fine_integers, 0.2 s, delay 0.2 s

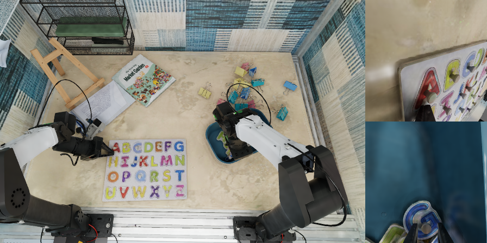R 260 -244 30, -4 -31 -95, -95 -27 13, 20. L 247 244 18, 2 -64 -76, 7 -76 64, 0. Camera 47 -41 791, 40 2 -92, 2 -100 -1
26005,-24412,2972,22923,-17004,2282,1995,24728,24361,1811,24396,915,8,0

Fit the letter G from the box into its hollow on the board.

26191,-24412,2858,22994,-16911,2344,1860,24275,25137,557,25033,1025,-250,0
